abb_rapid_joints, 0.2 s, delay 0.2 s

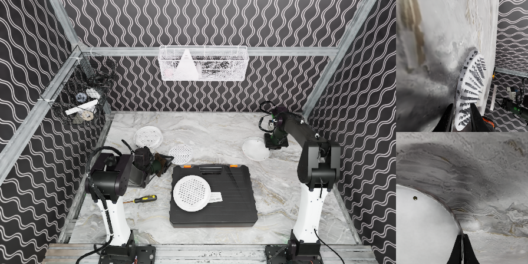R joints 0 124 102 -58 1 2, 456 -309 54, 15 -1 -99, -4 -100 0, 4. L joints -4 113 37 42 35 -69, 409 181 20, 64 -62 -46, 32 -33 89, 24. Camera -123 48 879, 64 0 -77, 0 -100 0
T_ROB_R: MoveAbsJ [-0.1,124.4,101.8,-58.4,0.7,2.0], vmax, fine, tool0;
T_ROB_R: g_MoveTo 3.8;
T_ROB_L: MoveAbsJ [-3.9,113.2,37.2,42.1,35.2,-68.6], vmax, fine, tool0;
T_ROB_L: g_MoveTo 24.0;

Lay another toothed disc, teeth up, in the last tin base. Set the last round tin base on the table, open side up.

T_ROB_R: MoveAbsJ [13.3,129.1,108.2,-60.6,3.2,17.8], vmax, fine, tool0;
T_ROB_R: g_MoveTo 0.0;
T_ROB_L: MoveAbsJ [-2.0,113.0,32.7,54.9,39.0,-73.9], vmax, fine, tool0;
T_ROB_L: g_MoveTo 5.2;
